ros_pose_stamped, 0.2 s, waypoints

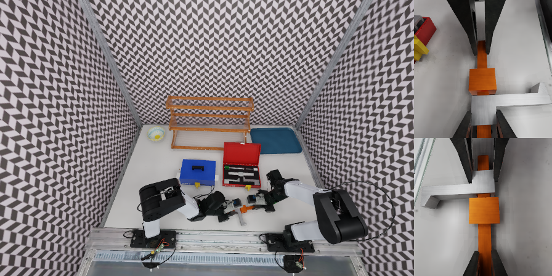R 152 -172 20, -11 57 -81, 99 17 -1, 14. L 134 -72 21, 15 -79 -59, -99 -16 -4, 26. Camera -139 46 908, 64 3 -77, 3 -100 -1
right_pose: {position: {x: 0.1524, y: -0.1725, z: 0.0202}, orientation: {x: -0.615, y: -0.727, z: -0.191, w: 0.238}}
right_gripper: {position: 0.0137}
left_pose: {position: {x: 0.1336, y: -0.0722, z: 0.0211}, orientation: {x: 0.673, y: -0.585, z: 0.357, w: 0.279}}
left_gripper: {position: 0.0259}

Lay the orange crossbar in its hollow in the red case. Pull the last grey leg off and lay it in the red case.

right_pose: {position: {x: 0.1570, y: -0.1947, z: 0.0212}, orientation: {x: -0.611, y: -0.733, z: -0.190, w: 0.231}}
right_gripper: {position: 0.0000}
left_pose: {position: {x: 0.1292, y: -0.0527, z: 0.0196}, orientation: {x: 0.675, y: -0.583, z: 0.354, w: 0.281}}
left_gripper: {position: 0.0136}
